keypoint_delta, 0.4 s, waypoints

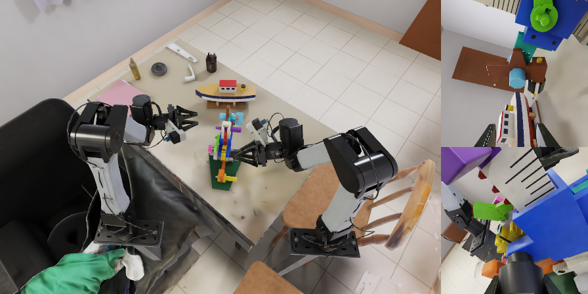R 56 748 433, -98 20 -1, 12 62 77, 36. L -96 729 570, 98 7 16, -2 95 -31, 37. Camera 857, 0 85 53, 100 1 0

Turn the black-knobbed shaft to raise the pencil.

R502501503504509520494471458 L500500500500504498500496501
